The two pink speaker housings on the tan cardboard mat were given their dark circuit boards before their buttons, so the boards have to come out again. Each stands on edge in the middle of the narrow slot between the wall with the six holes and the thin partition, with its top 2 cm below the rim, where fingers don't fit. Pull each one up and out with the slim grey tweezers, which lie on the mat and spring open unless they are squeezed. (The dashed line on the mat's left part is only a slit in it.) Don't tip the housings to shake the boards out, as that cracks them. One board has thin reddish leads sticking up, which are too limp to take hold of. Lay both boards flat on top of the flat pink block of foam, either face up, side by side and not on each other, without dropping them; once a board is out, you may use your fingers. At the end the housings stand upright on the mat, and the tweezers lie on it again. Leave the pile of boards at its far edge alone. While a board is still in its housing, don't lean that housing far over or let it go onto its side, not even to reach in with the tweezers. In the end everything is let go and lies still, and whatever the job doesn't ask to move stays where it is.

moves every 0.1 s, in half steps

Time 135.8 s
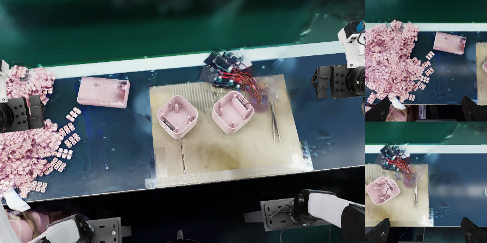C572 R585666331494588546599501512095 L409664311493589546599501512094

R493522503500500500490
R489546504502502500490
R483568505504502501484
R478570508508504499489
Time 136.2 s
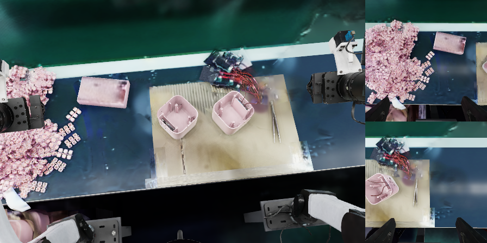C572 R583676330494590543599501512078 L409664311493589546599501512094

R477566516514506500494
R484542522516506501500
R486542524516508501490
R485546526516508501490
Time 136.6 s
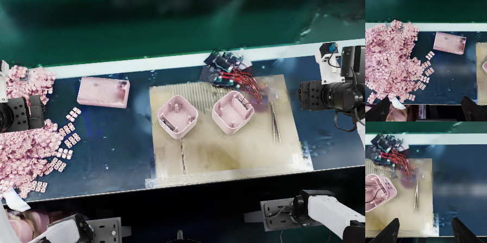C572 R580687331495589545599500511068 L409664311493589546599501512094

R480564521514506500494
R484546520512506500500
R486544524514506500489
R485546526516508501490
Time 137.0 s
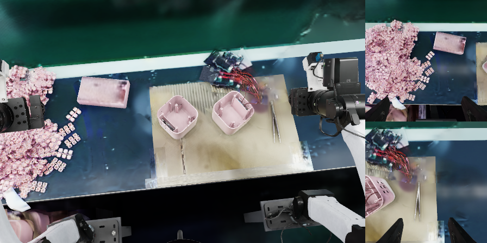C572 R578698332495588547600500510058 L409664311493589546599501512094

R482566523514508500494
R484546520514506502500
R485542526516506503489
R485548530516508503490
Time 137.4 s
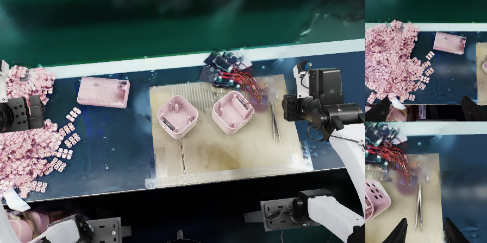C572 R575709333496587549600500508048 L409664311493589546599501512094

R481562527514506500495
R484552524510506500500
R489542527512506502489
R491532529514508502489
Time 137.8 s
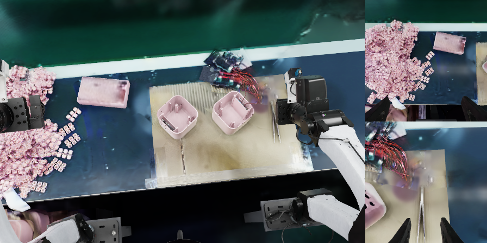C572 R573719335497586551600499507038 L409664311493589546599501512094

R492532523512506502494
R490530521510506502500
R493522519510504502500
R495518517508504501500
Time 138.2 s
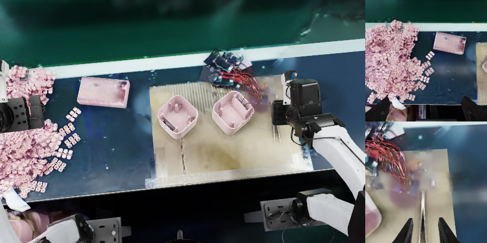C572 R572725337497584553600499506035 L409664311493589546599501512094

R496514513506504501500
R496514511506504501500
R495516507504504501500
R495520505
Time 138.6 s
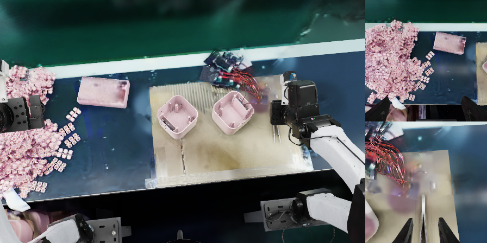C572 R572727338498583555600500505035 L409664311493589546599501512094

R495514505
R497508506
R497502504
hold
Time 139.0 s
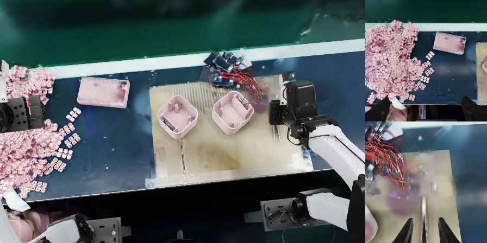C572 R571728339498583556600500504035 L409664311493589546599501512094

R498504500
R498504500
R500504498
R500504498
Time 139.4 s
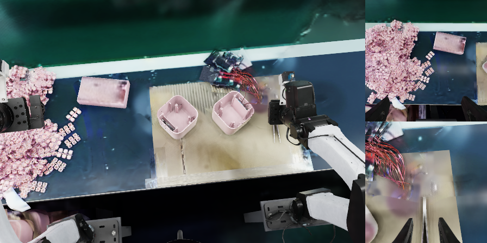C572 R571728339498583556600500504035 L409664311493589546599501512094

hold
hold
hold
hold
R500506502
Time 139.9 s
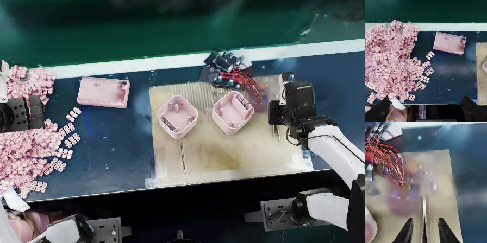C572 R571729339498583556600500503035 L409664311493589546599501512094

R499512506
R496524511502498498500
R495530515
R495524515
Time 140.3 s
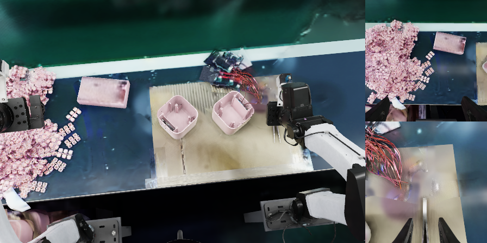C572 R571734339499584554600499504035 L409664311493589546599501512094

R497516520
R497510520506498501500
R497512518
R498508512
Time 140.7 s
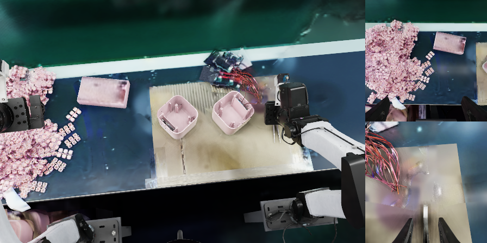C572 R571737341499583555600499504035 L409664311493589546599501512094

R498508510
R498508510
R499514508
R501512506
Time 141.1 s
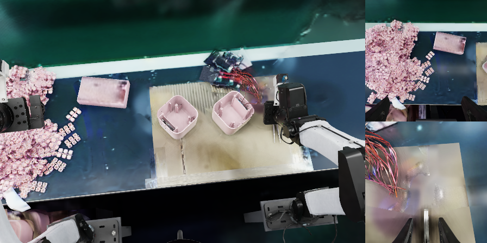C572 R570738342498583556600499504035 L409664311493589546599501512094

R501506506
R502504502
R502504498
R502504498
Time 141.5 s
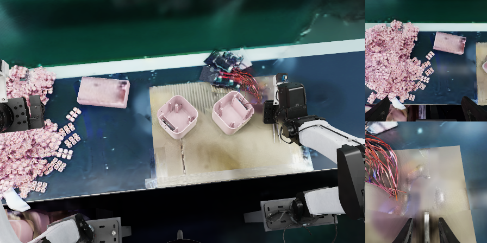C572 R570738343498582557600500504035 L409664311493589546599501512094

R503504496
R501504496
R499504496
R499504496
R501504496
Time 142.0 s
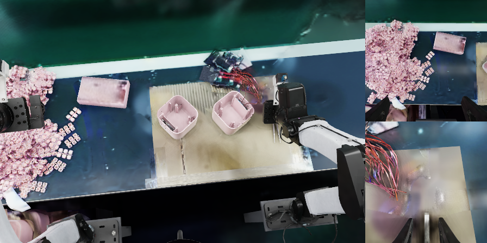C572 R570738343498582557600499504035 L409664311493589546599501512094

R501504496
R501504496
R501504496
R501504496
R501504496
R501504496
R501504496
R501504496
R499504496
R499502496
R501502496
R501502496
R500502498
R500502498
R500502498
R500502498
R500502498498500500495
R500502498498500500495
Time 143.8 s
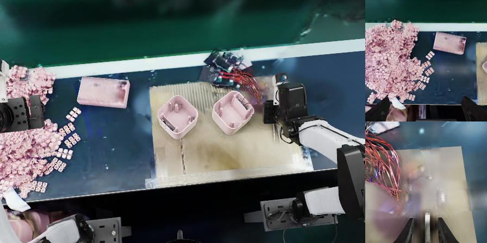C572 R570738343497582557600500505032 L409664311493589546599501512094

R500502498498500500494
R502502498498500498494
R502500500500502498494
R504500501500502498494
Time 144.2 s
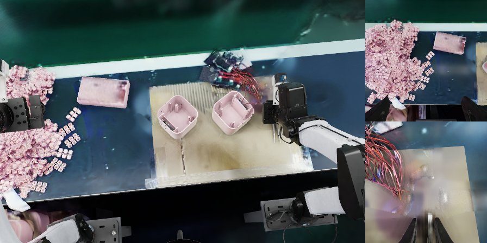C572 R569738343496582557600501506024 L409664311493589546599501512094

R506500501501502496494
R508500501501502496494
R506500499501502496494
R506500499500502498494
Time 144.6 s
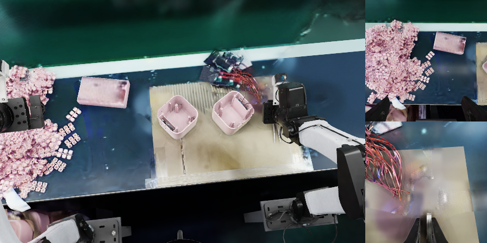C572 R569738343496582557600501506015 L409664311493589546599501512094

R504500499500502498494
R504500499500502498495
R504500499500502498495
R504500499500502498495
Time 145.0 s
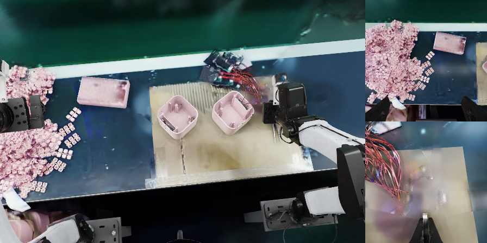C572 R570738343497582557600500506008 L409664311493589546599501512094

R504500499500502498495
R502500498500502498495
R504500499500502498495
R504500499500502498495
R504500499500502498507
R504500499
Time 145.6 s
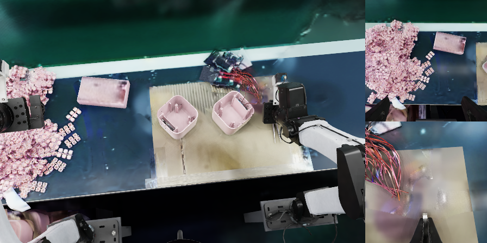C572 R570738343497582557600500505007 L409664311493589546599501512094

R504500499
R504500499
R504500499
R504500499
R504500499
R504500499
R505490495 L500500500506506503493
R505478493 L502500500509510506493
R503450482495498503500 L508500501518520511489
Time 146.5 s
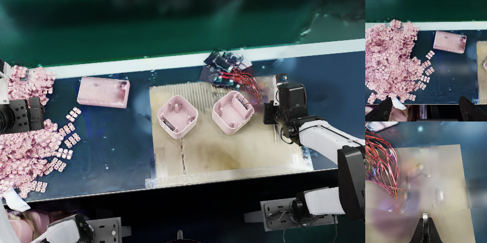C572 R571738341499583555600498505008 L409666310493588546599503510087

R495422479492494511500 L512496502528528515493
R490418490497492516500 L511490506528526513500
R473402502498488524500 L514488511532528514493
R460400495493484531500 L518488515534530516493
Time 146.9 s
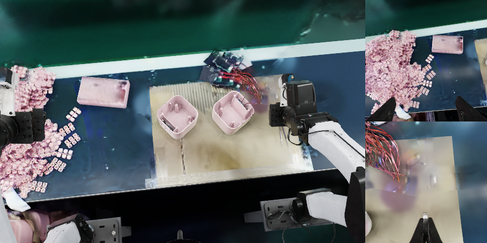C572 R572731336496588547600502505008 L411667308494583556600508499078

R454406494492482533500 L518494513530528513495
R442402492492482537500 L524492512532530516492
R432404484489480539500 L530490515536532516493
R435414489492480537500 L528494513530528515500
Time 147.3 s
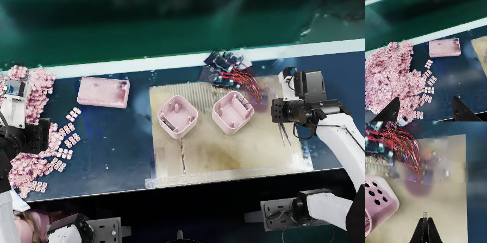C572 R567720333483591537598515509008 L415669307496575566598515488069

R425414487491482539500 L534490512532530516492
R416416484489482541500 L540490513536532516492
R418420490492484537500 L539494511532530514500
R408424491491484539500 L543492509532530514493
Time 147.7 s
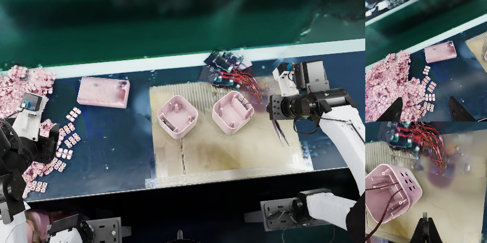C572 R559712329469591527595528513008 L420671306501567574595524478060

R403430488487484540500 L545490512534532516493
R402434490489486541500 L545494510532530516500
R398432493489486543500 L548496506532530516500
R392434492489486543500 L550492506534530514500
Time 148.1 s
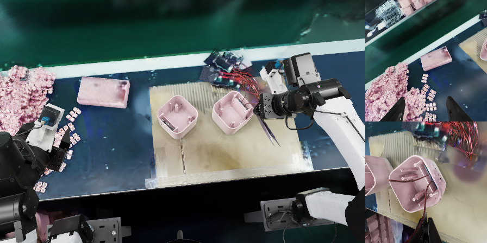C572 R548708326457589514590541515008 L427674305508558581589534468055

R392434494489488543500 L550492506534528514500
R387436495489488543500 L550494506532528514500
R387436495488488545500 L550492506534526514500
R385438497488488545500 L546492506534524514500
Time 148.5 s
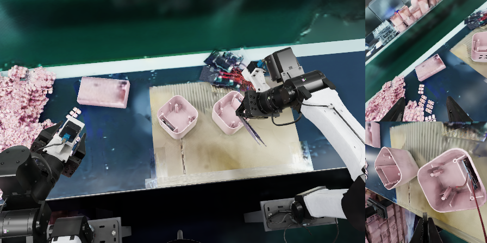C572 R535705323446584502584553514008 L436677303518549586581542459055

R383438496488488545500 L544492503534522516500
R381438498488488547500 L544492505534520516500
R380436500490488547500 L542490503534520514500
R378436502492488549500 L542492505536520514500
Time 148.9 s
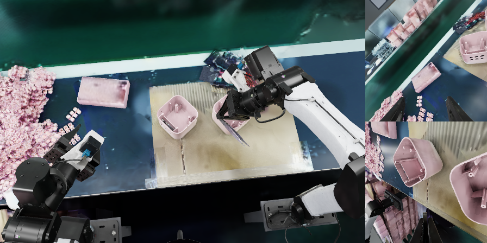C572 R521704320437577490576564511008 L444680302528540587571553453055

R376434501490488549500 L542492505536520514500
R378434504492488549500 L544490505536520514500
R378434504489486551500 L544488503536520512500
R378434502489486553500 L544486503538520513500
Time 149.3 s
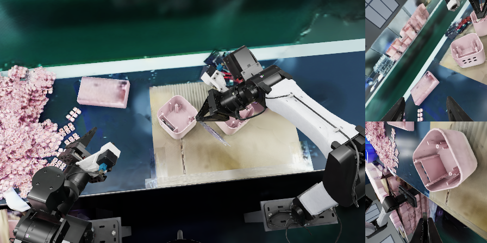C572 R507703318429567479567574506008 L452684301537532587560563451055

R386434501489486551500 L540484505537518510500
R384432501489486553500 L544484505539520511500
R382428500486484557500 L546484506541522511500
R396428501489484553500 L542482505537520508500
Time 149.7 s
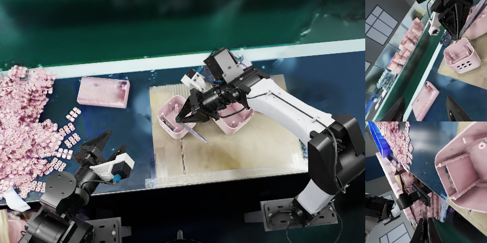C572 R493703317421554470557582499008 L460688301546525585549573452055

R395426498486482557500 L544480503541522509500
R393422496484480560500 L552478505545528510500
R392420494481476564500 L558486504546534514500
R396418493481474566500 L562486504546538514500
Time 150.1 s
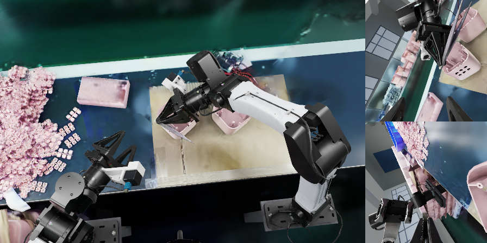C572 R480704316415536461543589488008 L466691302556519581536582456055

R414412492480474568500 L560476504551542513500
R431406490482472570500 L558468504553544511500
R458412487490474557500 L550462504555544511500
R476420484500476547500 L544456503557546510500
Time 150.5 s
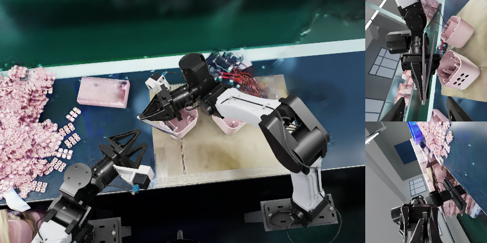C572 R470701318412513455526594477008 L474695304569514571520591463055

R489428480506480536500 L541452511554542507500
R498434477511482528500 L536454514548536504500
R501442480514484523500 L531450509540528501500
R501452480515486521500 L524442512535518498500
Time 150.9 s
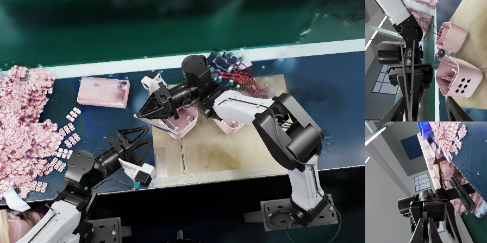C572 R469697317412506453520595475008 L478698307578512562510595469055

R501460480515486519500 L520434514534512494500
R501464484513488516500 L515448519525508494500
R502472490512492512500 L513464516517506495500
R500478498510496510500 L511464518515504496500
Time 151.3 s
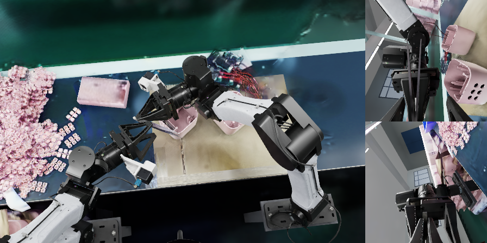C572 R469694315415503448517596479008 L480695310580507560510596475055

R500482502507500507500 L511464518515504496500
R497484504507500505500 L511468518513504496500
R497488504 L510472514511502496500
R497492504 L507472507511502496500
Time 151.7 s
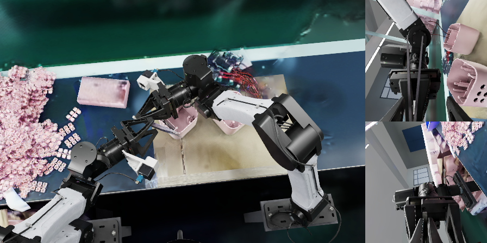C572 R469693315415503447514597482008 L481694312580507560510597476055

R500496502 L505470505511502496500
L503472505511502496500
L503472505511502496500
R500496502 L503474505511502496500
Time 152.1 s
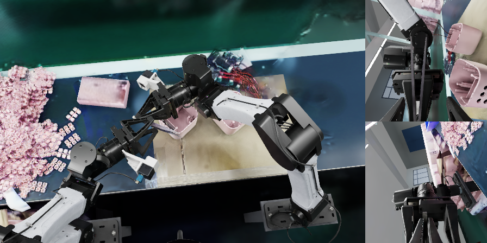C572 R469693315415503447515597482008 L481693312580505560510597478055

R500494502 L504478503509502497500
R500494502 L504486501
R500494502 L502494498
R500494502
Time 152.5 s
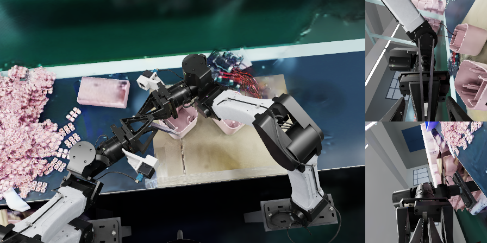C572 R469693315415503447515597482008 L481691313580502559511598481055

R500496502
hold
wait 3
L498498502
L496496501
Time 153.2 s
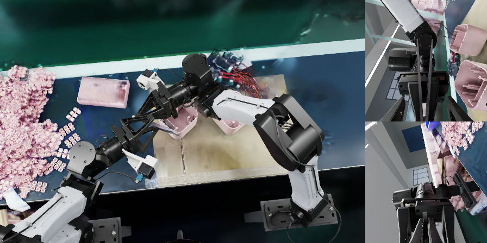C572 R469692315415503448514597482008 L481690312581502559511598481055

L498496502498500500460
L497498504498500500460
L497504504496500501464
L495506503496498501484
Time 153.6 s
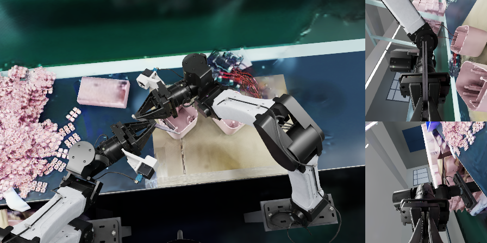C572 R469692315415503448514598483009 L481690312581501558511598482007

L495504503498498500494
R500504498498500500507 L495504503498498500495
R500504498 L495504503498498500495
R500504498 L497504504498498500495
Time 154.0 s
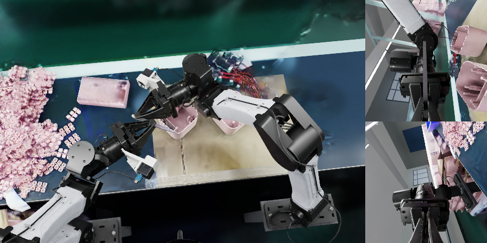C572 R469692315415503448514598483009 L481689312581501558511598482006

R502504498 L497504504
R502504498 L497506504
R502506498 L498506502
R502506498 L498506502
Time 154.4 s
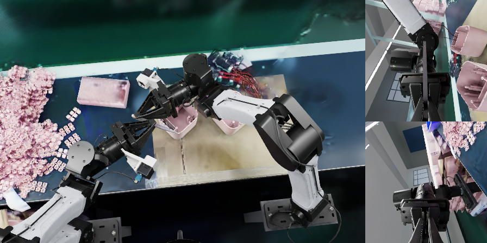C572 R469692315415503448513598483009 L481689312581501558511598482006

R500506498 L498506502
R500506498 L498506502
R500506498 L498506502
R502506498 L498506502
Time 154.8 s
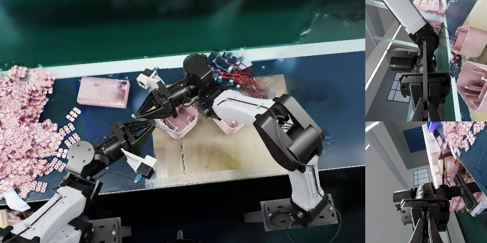C572 R469692315414503448513598482009 L481689312581501558512598482006

R500506498 L498506502
R500506498 L498506502
R500504498 L498506502
R500504498 L498504502
R500504498 L498504500
R500504498 L498504502
R500504498 L498504500
R500504498 L498504500
R500504498 L498504500
R500504498 L498504500
R500504498 L498504500
L498504500
L498504500
L498504502
hold
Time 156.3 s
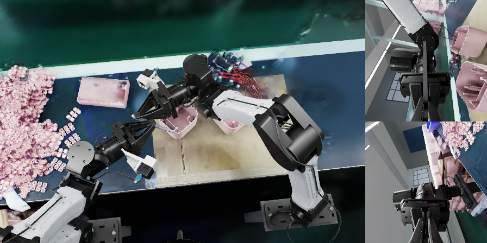C572 R468692315414503448514597482009 L481690312581501558512598481006

R502502500500500500518
R502500500500500500518
R500500502500502500511
R499500506 L512488492504508499495
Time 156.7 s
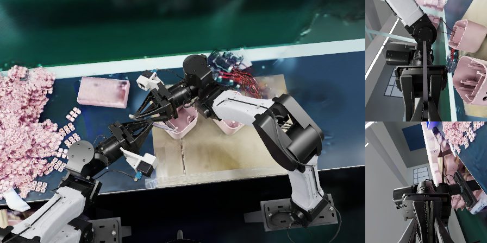C572 R469692314416502447514597482025 L479692314579504562512597479006

R497500506 L514486490506508499495
R497500506 L512486492506508499495
R497498508 L509486493506506499514
R497498508 L509486495506506499500
